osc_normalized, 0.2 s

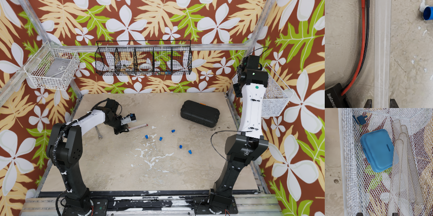R 429 -482 330, 46 -48 -75, -11 -86 49, 26. L 399 154 55, 16 -40 -90, -95 -32 -3, 13. Camera -124 -64 874, 65 0 -76, -2 -100 -1

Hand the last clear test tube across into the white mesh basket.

[-0.023, 0.169, 0.027, 0.011, 0.004, 0.090, 0.36, 0.019, -0.083, 0.046, -0.020, -0.110, -0.094, 1.00]
